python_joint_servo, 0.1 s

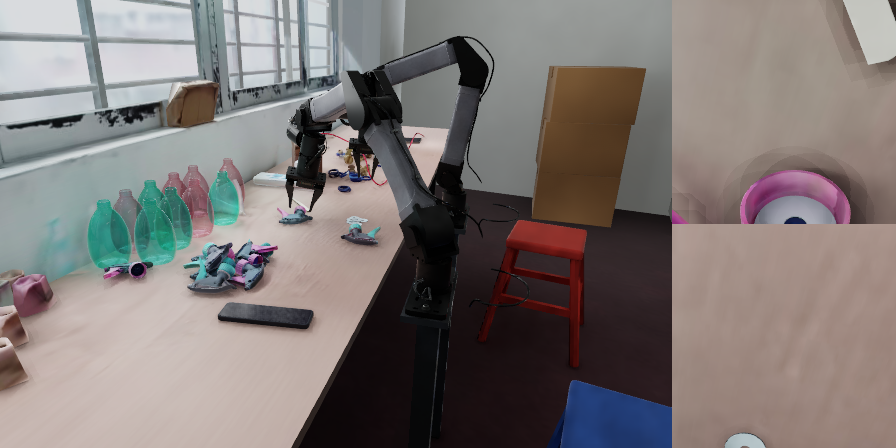R joints 2 80 61 -66 2 78, 244 -221 108, 6 -3 -100, -97 -24 -6, 34. L joints -42 133 113 -58 -7 31, 386 -88 42, 23 -4 -97, -93 -30 -20, 51. Camera -70 1050 428, 28 -90 -34, -95 -30 0
right.servo_j([0.037, 1.404, 1.066, -1.157, 0.040, 1.366])
right.gripper.move(0.034)
left.servo_j([-0.729, 2.326, 1.979, -1.021, -0.114, 0.538])
left.gripper.move(0.051)

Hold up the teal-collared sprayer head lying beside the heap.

left.servo_j([-0.736, 2.075, 1.796, -1.045, -0.049, 0.528])
left.gripper.move(0.052)
